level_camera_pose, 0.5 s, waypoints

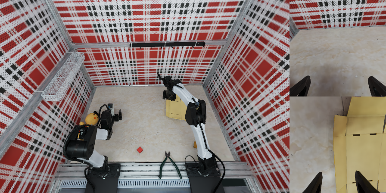R 184 787 627, 4 96 26, 98 1 -19, 54. L -256 779 508, 1 34 94, 100 4 -3, 95. Camera 884, -2 77 64, 100 2 0
R546697407504596526598501481054 L436695377501534594600504497095

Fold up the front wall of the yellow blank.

R544699404504599516598499481054
